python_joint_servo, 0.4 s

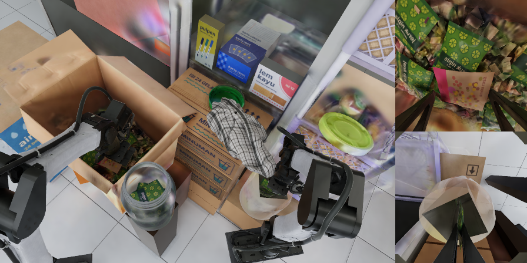R joints -24 86 33 -36 4 106, 184 -403 401, 1 -8 -100, -77 64 -5, 5. L joints -31 109 77 -48 -8 1, 344 131 472, 23 4 -97, -50 -85 -15, 91. Camera -81 -10 1297, 49 -15 -86, -16 -98 8
right.servo_j([-0.419, 1.495, 0.579, -0.625, 0.069, 1.848])
right.gripper.move(0.005)
left.servo_j([-0.546, 1.900, 1.339, -0.837, -0.145, 0.019])
left.gripper.move(0.091)

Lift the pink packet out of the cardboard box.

right.servo_j([-0.352, 1.753, 0.513, -0.359, 0.157, 1.923])
right.gripper.move(0.000)
left.servo_j([-0.531, 1.912, 1.324, -0.813, -0.157, 0.043])
left.gripper.move(0.092)
